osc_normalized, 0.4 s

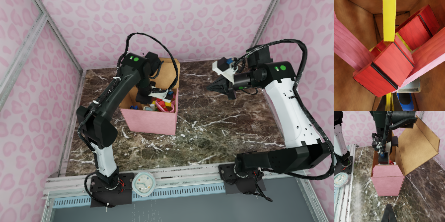R 244 -143 342, 21 86 -46, 97 -24 0, 0. L 294 99 210, 4 -6 -100, -96 26 -6, 6. Camera -164 39 869, 52 -2 -85, -8 -100 -3

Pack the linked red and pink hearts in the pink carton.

[0.000, 0.000, 0.000, 0.000, 0.000, 0.000, 1.00, -0.002, 0.000, 0.003, 0.000, 0.000, 0.000, 1.00]
